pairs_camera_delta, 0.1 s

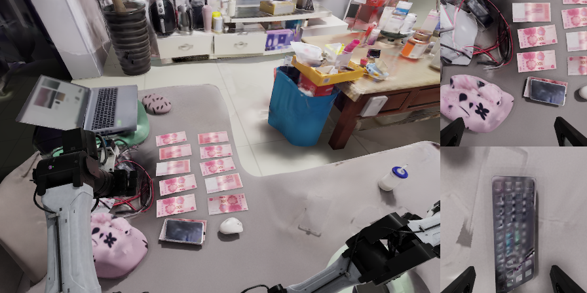R 615 288 736, 20 42 89, 72 55 -42, 76. L -280 117 636, -1 30 95, 100 -9 4, 95. Camera 831, -2 -70 -72

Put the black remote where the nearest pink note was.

R: position x=+0 y=+0 z=+3 rotation rx=+0.2 ry=-0.1 rz=-0.1 grip=+1 | L: position x=+0 y=+0 z=+0
